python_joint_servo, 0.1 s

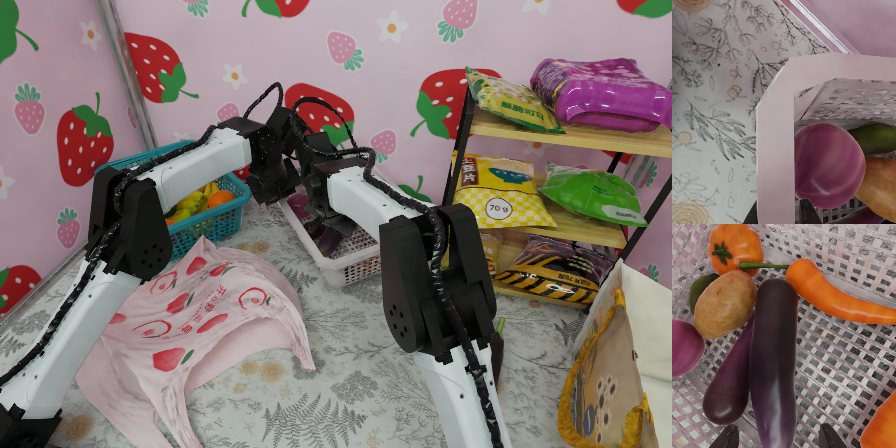R joints 35 136 122 -40 21 51, 521 -5 108, 66 3 -75, -28 -92 -28, 44. L joints -20 148 146 -59 -19 -58, 584 148 95, 53 14 -83, 60 -76 26, 18. Camera -106 -143 615, 75 18 -63, 23 -97 0
right.servo_j([0.616, 2.366, 2.123, -0.696, 0.369, 0.886])
right.gripper.move(0.044)
left.servo_j([-0.354, 2.589, 2.550, -1.031, -0.323, -1.008])
left.gripper.move(0.018)

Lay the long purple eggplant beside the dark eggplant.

right.servo_j([0.610, 2.423, 2.172, -0.677, 0.376, 0.872])
right.gripper.move(0.060)
left.gripper.move(0.013)
